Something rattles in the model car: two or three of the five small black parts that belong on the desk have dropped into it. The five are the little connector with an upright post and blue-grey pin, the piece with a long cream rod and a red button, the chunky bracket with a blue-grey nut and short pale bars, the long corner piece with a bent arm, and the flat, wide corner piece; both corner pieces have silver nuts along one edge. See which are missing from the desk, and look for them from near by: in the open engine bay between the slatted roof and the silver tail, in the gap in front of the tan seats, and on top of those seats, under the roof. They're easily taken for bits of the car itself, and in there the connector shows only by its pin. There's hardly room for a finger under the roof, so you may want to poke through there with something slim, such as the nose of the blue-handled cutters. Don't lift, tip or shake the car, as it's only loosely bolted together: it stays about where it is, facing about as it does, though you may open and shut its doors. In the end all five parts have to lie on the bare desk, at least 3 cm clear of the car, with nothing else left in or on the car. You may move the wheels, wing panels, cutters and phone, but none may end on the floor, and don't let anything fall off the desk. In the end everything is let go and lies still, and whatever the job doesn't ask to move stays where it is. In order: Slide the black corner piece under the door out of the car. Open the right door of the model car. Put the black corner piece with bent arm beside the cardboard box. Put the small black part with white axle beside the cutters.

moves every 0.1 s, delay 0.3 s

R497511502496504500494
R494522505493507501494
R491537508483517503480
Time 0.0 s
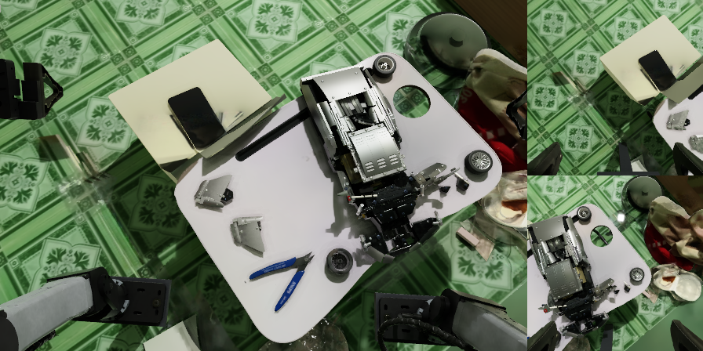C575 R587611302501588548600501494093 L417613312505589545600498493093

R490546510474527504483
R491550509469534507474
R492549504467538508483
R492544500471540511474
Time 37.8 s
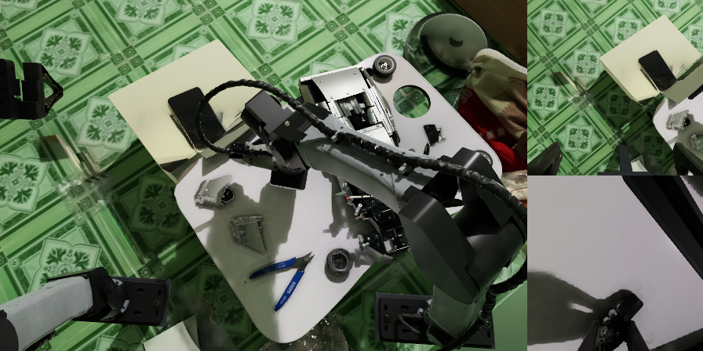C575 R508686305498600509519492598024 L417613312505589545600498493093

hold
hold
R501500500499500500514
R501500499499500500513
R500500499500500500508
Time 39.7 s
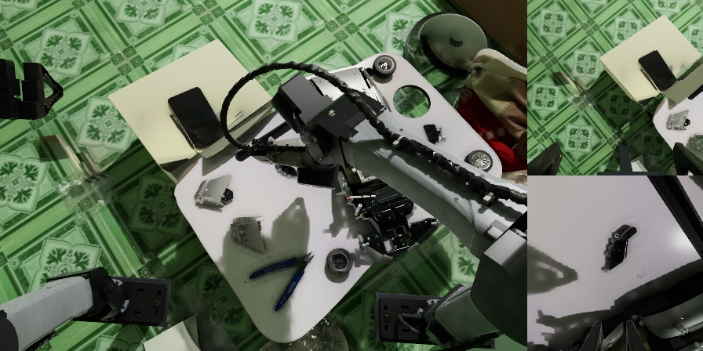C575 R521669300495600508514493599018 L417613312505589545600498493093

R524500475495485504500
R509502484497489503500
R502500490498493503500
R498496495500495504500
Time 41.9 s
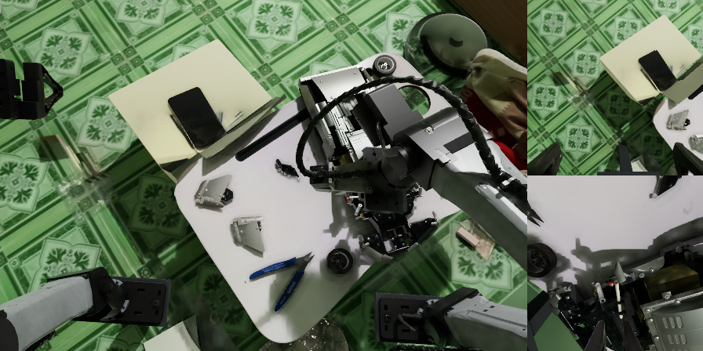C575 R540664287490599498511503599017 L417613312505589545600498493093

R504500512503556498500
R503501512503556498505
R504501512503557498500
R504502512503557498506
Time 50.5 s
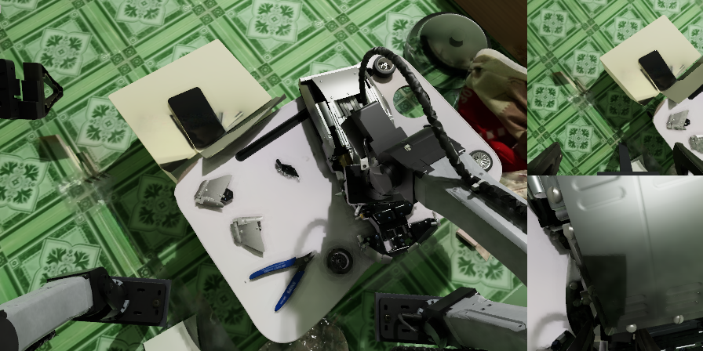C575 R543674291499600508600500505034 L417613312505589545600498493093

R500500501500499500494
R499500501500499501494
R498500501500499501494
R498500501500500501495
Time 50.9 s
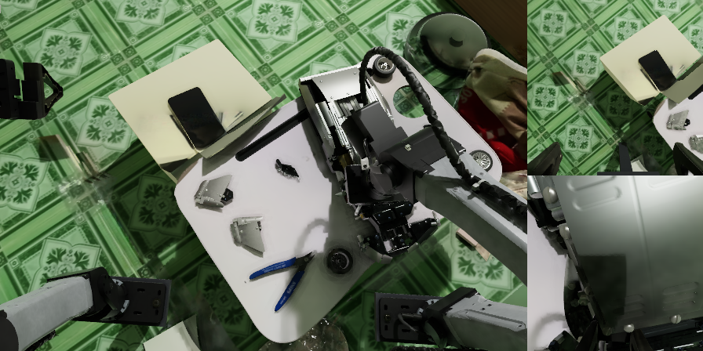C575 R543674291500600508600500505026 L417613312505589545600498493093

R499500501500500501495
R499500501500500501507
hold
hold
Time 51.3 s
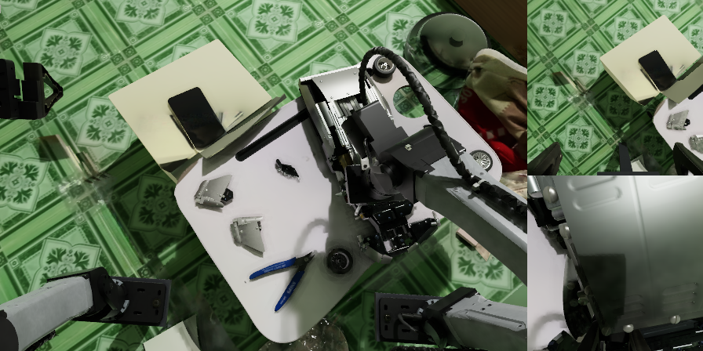C575 R543674291500600508600500505025 L417613312505589545600498493093

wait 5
R501494500
R503489499
R503480498
R504473497
R504469494
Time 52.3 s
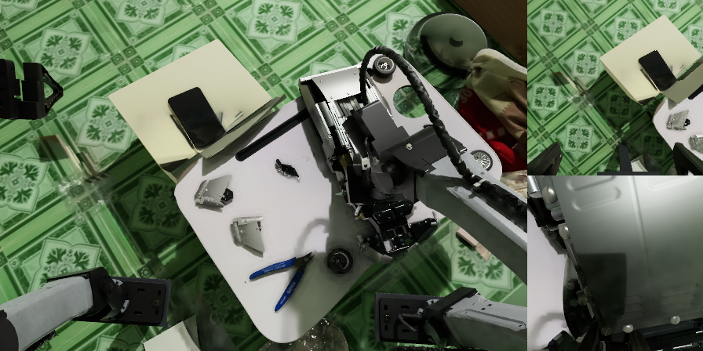C575 R543674291500600508600500505025 L417613312505589545600498493093

R504468490
R493473485496499497500
R481477481495498496500
R460493478493497496500
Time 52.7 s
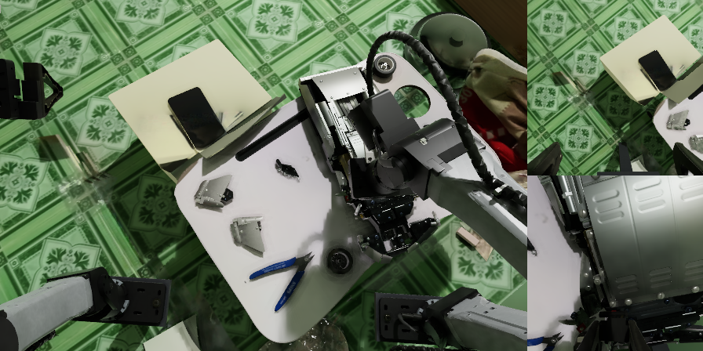C575 R542666292496599511600503505025 L417613312505589545600498493093

R446509477491498495500
R444533478490499494500
R446545482492500495500
R462552489495502497500
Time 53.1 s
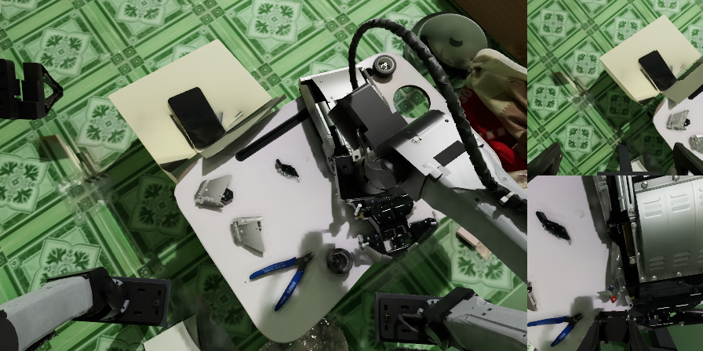C575 R535657290495599511599504510025 L417613312505589545600498493093

R472553496497502499500
R485545500
R495540499
R500529499
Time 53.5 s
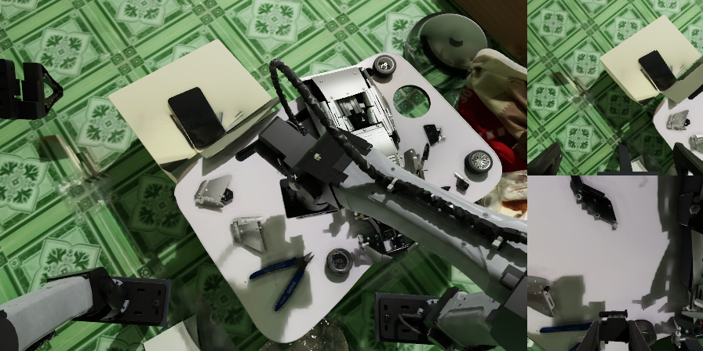C575 R515671284499600500599501517025 L417613312505589545600498493093

R502522499
R503515498500502497500
R505512496499502496500
R507510495499501496500
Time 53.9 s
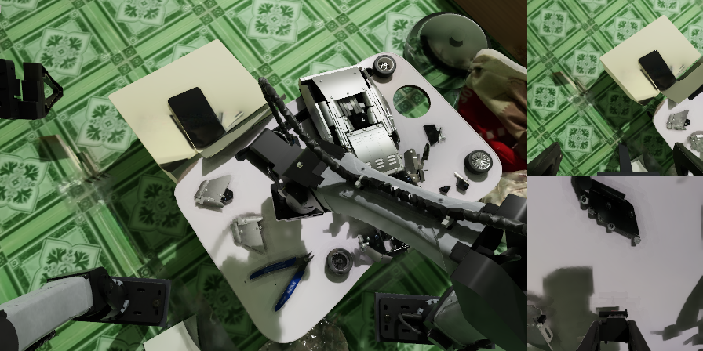C575 R512681285497600500599503516025 L417613312505589545600498493093

R508510494498501496500
R508510494498501495500
R509509493498501495500
R508508494498501495500
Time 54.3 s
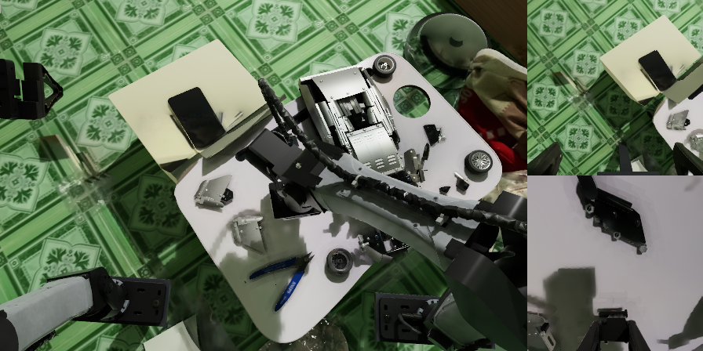C575 R511682286496600501599504515025 L417613312505589545600498493093

R506505495499500496500
R504503498
R504502498
R504502498
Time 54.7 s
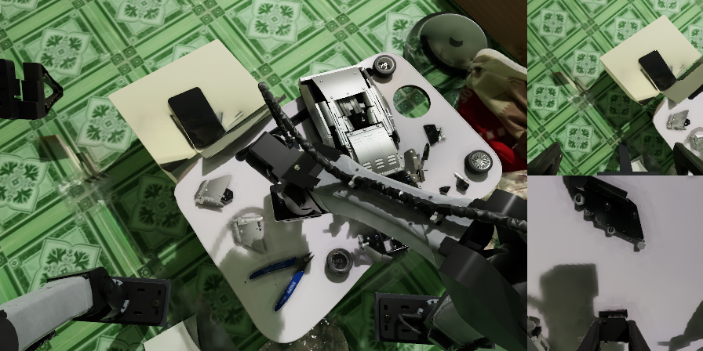C575 R512684285498600500599502514025 L417613312505589545600498493093

R504502498
R504502498
R504502498
R504502498
R504502498
R504502498
R504502498
R502501499499500499514
R501500500499500499505
R499499501500500500514
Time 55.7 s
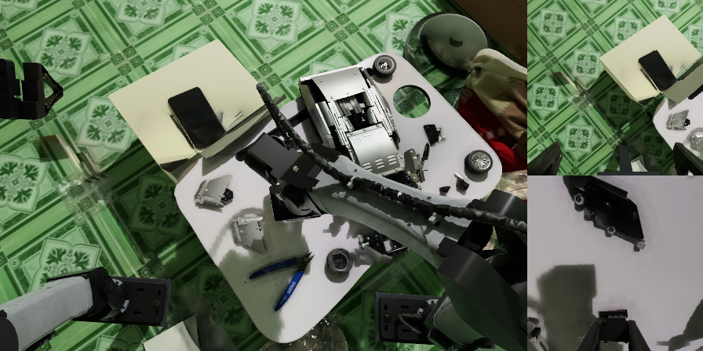C575 R512684285498600500599502515025 L417613312505589545600498493093

R492493505503500504510
R489491507504500506508
R488491507504500506500
R488491507504500506500
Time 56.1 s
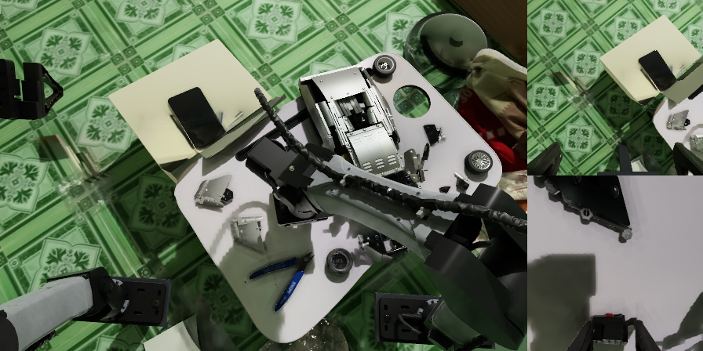C575 R515686283505600496599496515039 L417613312505589545600498493093

R488491507504500507500
R488482507504500506500
R489472507503501506500
R491459505503501506500
R494451502502501505500
R500446496501500503500
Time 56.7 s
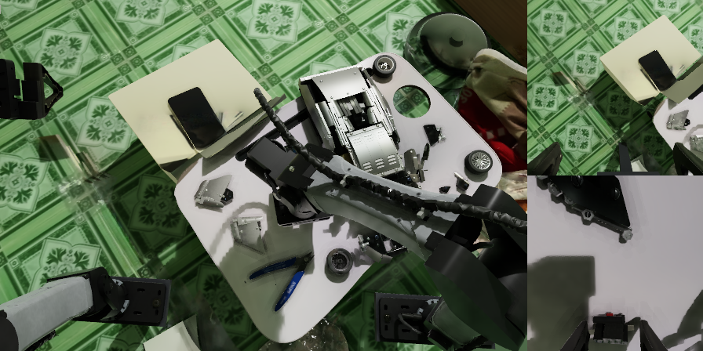C575 R514686283504600497599496515043 L417613312505589545600498493093

R503444492
R505452491
R506459491
R506474492
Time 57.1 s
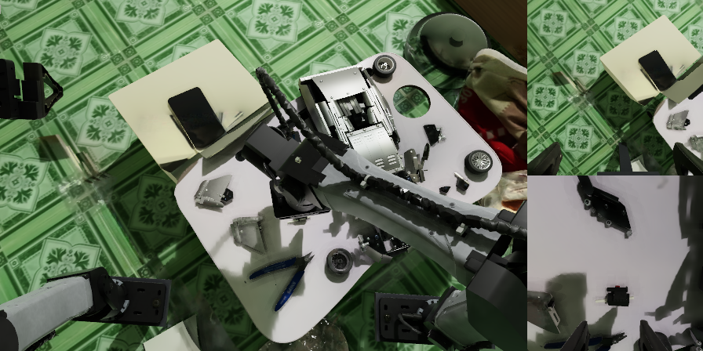C575 R512673284501600500599499515043 L417613312505589545600498493093

R504484494
R501490496
R498491499
R497491500501501503500
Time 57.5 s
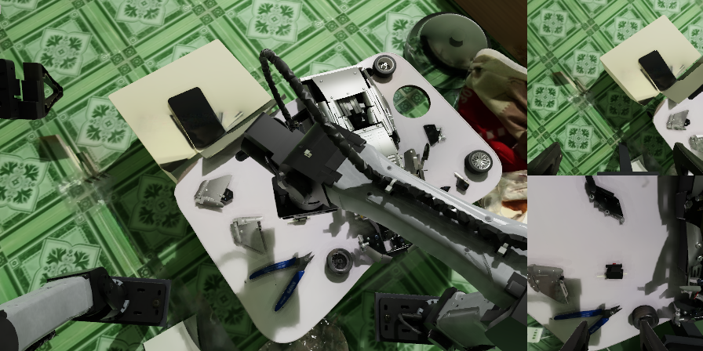C575 R514663283502600499599498515043 L417613312505589545600498493093

R497491501501501504500
R496491501501500504500
R496493501501500503500
R497496500
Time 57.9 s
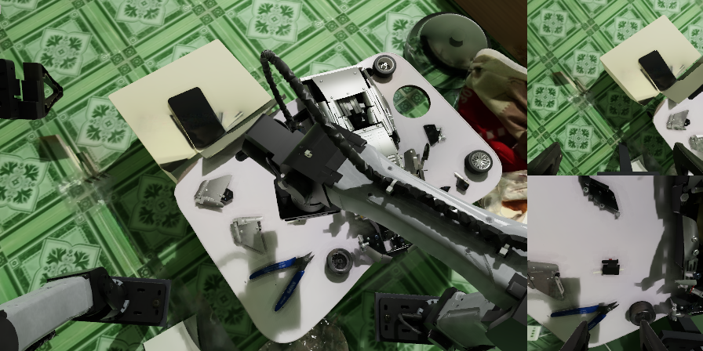C575 R515662282503600498599497515043 L417613312505589545600498493093

hold
hold
hold
hold
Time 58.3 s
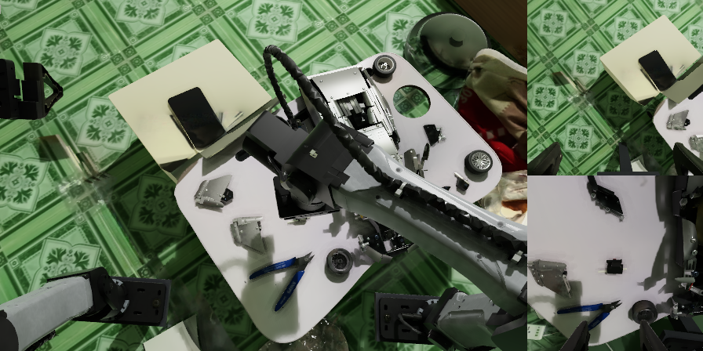C575 R514660282500600500599500514043 L417613312505589545600498493093

hold
hold
hold
hold
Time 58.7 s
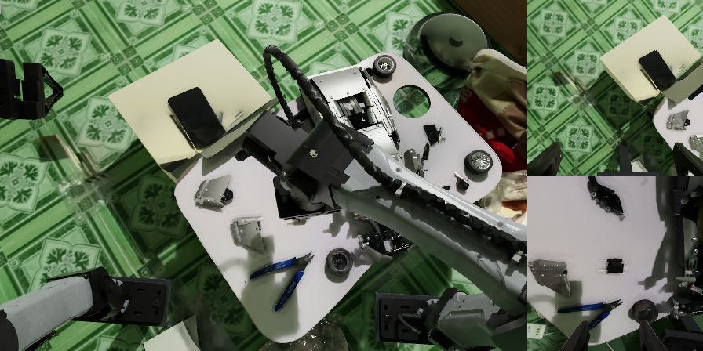C575 R513660282500600499599500514043 L417613312505589545600498493093

hold
hold
hold
hold
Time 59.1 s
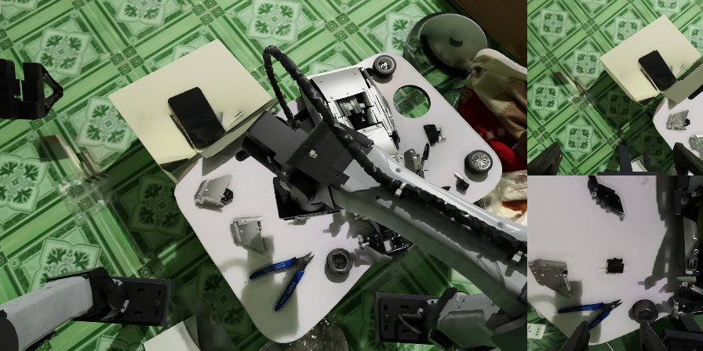C575 R513660282500600499599500514043 L417613312505589545600498493093

hold
hold
hold
hold
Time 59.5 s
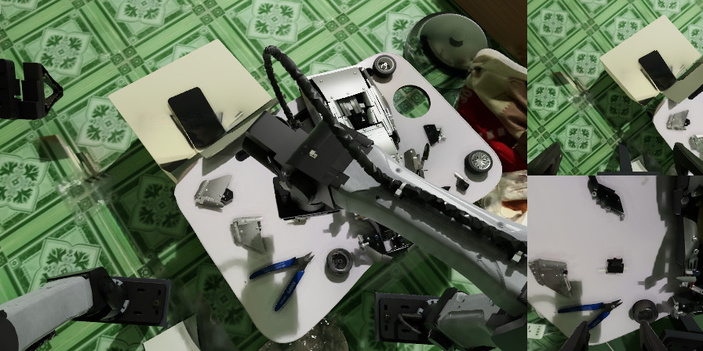C575 R513660282500600499599500514043 L417613312505589545600498493093

done
